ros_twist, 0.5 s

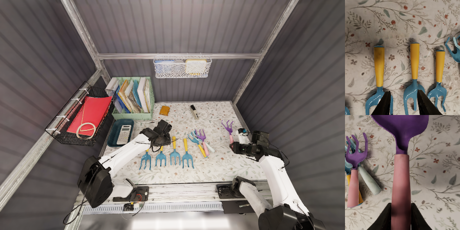R 229 -336 114, 52 14 -84, -4 -98 -19, 24. L 277 105 120, 35 -20 -91, 3 -97 22, 39. Camera -50 59 796, 63 -1 -78, -2 -100 -1

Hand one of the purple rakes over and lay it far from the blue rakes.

right_twist: {linear: {x: -0.006, y: 0.255, z: 0.095}, angular: {x: 1.13, y: -0.21, z: 0.30}}
right_gripper: {position: 0.004}
left_twist: {linear: {x: -0.025, y: -0.037, z: 0.056}, angular: {x: -0.04, y: -0.55, z: -0.91}}
left_gripper: {position: 0.040}
